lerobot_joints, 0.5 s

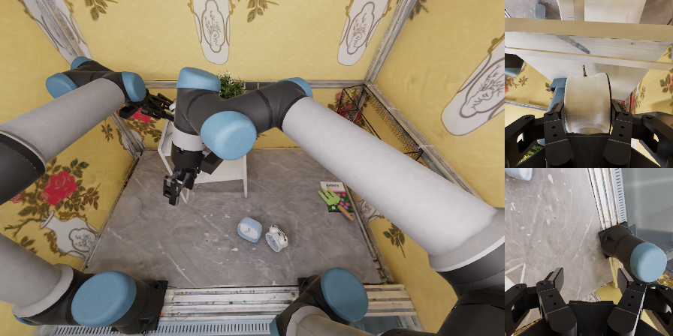R joints -147 -100 99 -87 -66 -218, 212 115 373, -26 31 -92, -90 27 34, 65. L joints -182 -81 90 -88 -150 -90, 526 202 404, -12 -86 -49, 98 -4 -18, 49. Camera -65 -63 799, 65 -2 -76, -2 -100 1
{"right_j1.pos": -146.6, "right_j2.pos": -99.9, "right_j3.pos": 99.2, "right_j4.pos": -86.7, "right_j5.pos": -66.4, "right_j6.pos": -217.9, "right_grip.pos": 76, "left_j1.pos": -182.4, "left_j2.pos": -81.3, "left_j3.pos": 89.8, "left_j4.pos": -88.3, "left_j5.pos": -150.1, "left_j6.pos": -90.4, "left_grip.pos": 57}

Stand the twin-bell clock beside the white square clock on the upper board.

{"right_j1.pos": -146.6, "right_j2.pos": -99.9, "right_j3.pos": 99.2, "right_j4.pos": -86.7, "right_j5.pos": -66.4, "right_j6.pos": -217.9, "right_grip.pos": 76, "left_j1.pos": -182.3, "left_j2.pos": -81.0, "left_j3.pos": 90.3, "left_j4.pos": -88.9, "left_j5.pos": -150.1, "left_j6.pos": -90.3, "left_grip.pos": 10}
